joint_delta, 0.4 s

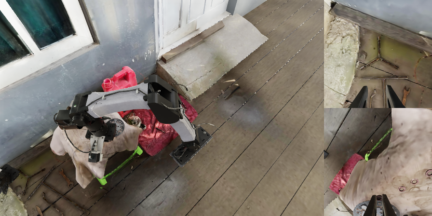R joints 49 112 98 -78 1 -84, 231 -23 330, -3 -3 -100, 72 69 -5, 10. L joints 11 120 66 -7 -4 -8, 449 408 181, 45 17 -88, 35 -94 -1, 29. Camera -120 -17 1014, 39 -34 -85, -66 -75 -1

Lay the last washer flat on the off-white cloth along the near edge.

R492518519516505474494 L500500500500500500501
